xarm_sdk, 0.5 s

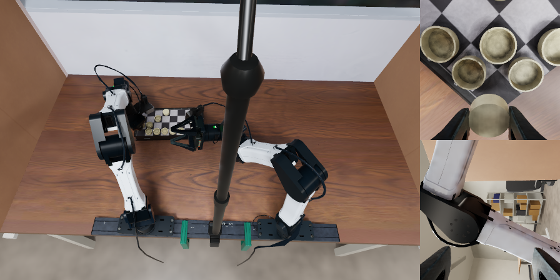R 222 141 318, -20 97 13, -11 12 -99, 57. L 404 344 91, 14 -5 -99, -65 -76 -5, 29. Camera -196 21 996, 51 1 -86, 3 -100 1
right.set_servo_cartesian([221.6, 140.8, 317.9, -82.3, 4.6, 12.0])
right.set_gripper_position(529)
left.set_servo_cartesian([404.4, 344.3, 90.7, -177.2, -7.9, -41.2])
left.set_gripper_position(269)

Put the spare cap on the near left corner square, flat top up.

right.set_gripper_position(531)
left.set_servo_cartesian([398.0, 343.4, 74.6, -179.4, -6.4, -41.0])
left.set_gripper_position(221)
